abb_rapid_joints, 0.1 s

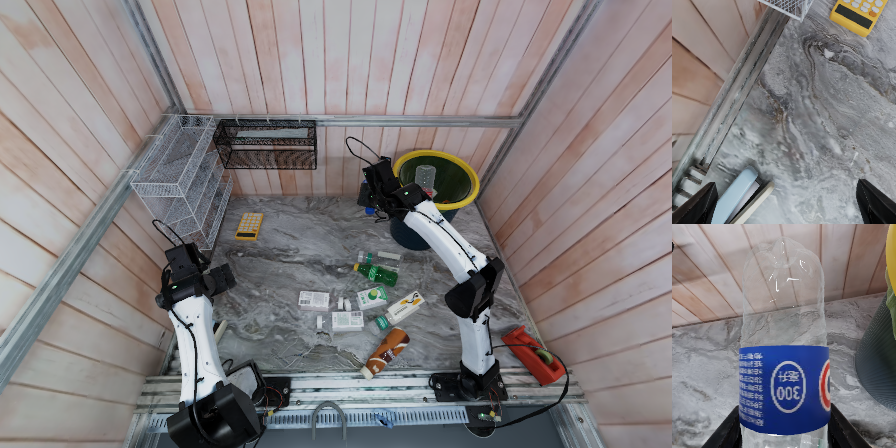R joints 35 121 131 -54 21 34, 492 -45 279, 75 9 -65, -7 -98 -21, 50. L joints 28 62 57 -54 1 1, 243 428 181, 48 23 -85, 45 -89 2, 90. Camera -110 87 895, 62 -2 -78, -3 -100 1
T_ROB_R: MoveAbsJ [34.8,121.3,131.0,-54.0,20.6,34.3], vmax, fine, tool0;
T_ROB_R: g_MoveTo 49.9;
T_ROB_L: MoveAbsJ [27.7,61.5,57.4,-53.9,0.8,0.9], vmax, fine, tool0;
T_ROB_L: g_MoveTo 89.9;

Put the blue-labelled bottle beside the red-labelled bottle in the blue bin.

T_ROB_R: MoveAbsJ [29.3,114.3,136.2,-55.1,17.8,24.3], vmax, fine, tool0;
T_ROB_R: g_MoveTo 9.4;
T_ROB_L: g_MoveTo 90.8;
